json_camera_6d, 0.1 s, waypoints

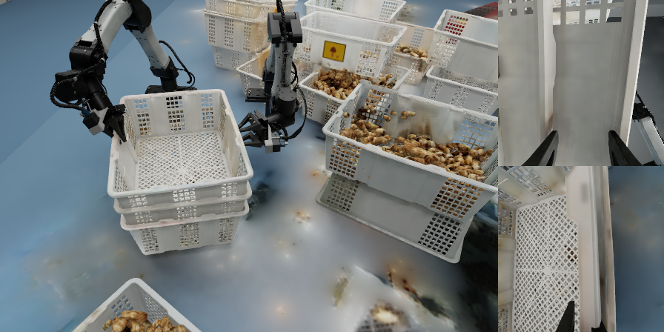R -374 -77 960, 43 88 23, -90 41 11, 13. L -32 -91 1023, -87 37 -32, -4 -71 -71, 49. Camera 911, 0 -73 -68
{"right": {"position": [-0.374, -0.077, 0.960], "rotation": [-0.004, 0.254, -0.967, -0.905, 0.411, 0.112], "gripper": 0.013}, "left": {"position": [-0.032, -0.091, 1.023], "rotation": [0.489, 0.601, -0.632, -0.045, -0.707, -0.706], "gripper": 0.049}}

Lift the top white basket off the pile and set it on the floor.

{"right": {"position": [-0.382, -0.072, 0.956], "rotation": [0.033, 0.248, -0.968, -0.906, 0.416, 0.076], "gripper": 0.000}, "left": {"position": [-0.041, -0.080, 1.031], "rotation": [0.496, 0.609, -0.619, -0.045, -0.693, -0.719], "gripper": 0.057}}
